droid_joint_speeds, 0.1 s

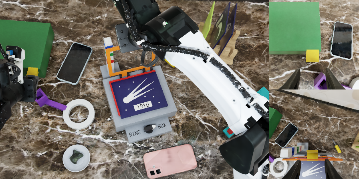R joints 40 117 121 -60 14 19, 422 -9 234, 56 16 -81, 28 -96 0, 44. L joints 0 78 36 -3 2 3, 357 296 90, 70 -5 -71, -7 -100 0, 47. Camera -3 7 850, 40 -3 -92, 0 -100 4

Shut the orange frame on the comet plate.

[-0.03, 0.11, 0.01, 0.11, -0.01, -0.02, 0.54, 0.00, 0.00, 0.00, 0.00, 0.00, 0.00, 0.49]
